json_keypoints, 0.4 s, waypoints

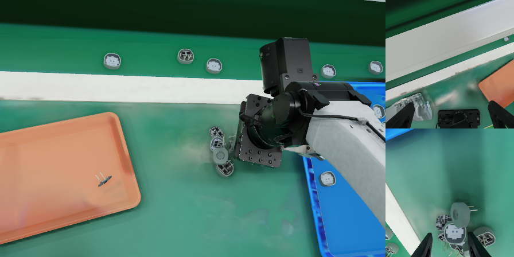R 307 -195 38, 16 2 -99, -98 -11 -17, 46. L 189 353 302, 47 -1 -88, 0 -100 1, 94. Camera 0 1 705, 40 -15 -90, 25 -93 26
{"right": {"points": [287.6, -197.7, 156.0, 339.8, -191.5, 43.2, 274.8, -199.1, 32.2]}, "left": {"points": [132.8, 354.1, 408.0, 189.0, 296.2, 302.4, 189.3, 410.6, 301.8]}}

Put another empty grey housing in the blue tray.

{"right": {"points": [285.4, -199.5, 150.1, 336.5, -193.1, 36.9, 272.4, -200.7, 26.4]}, "left": {"points": [132.7, 354.1, 408.1, 189.0, 296.0, 302.5, 189.3, 410.6, 301.9]}}
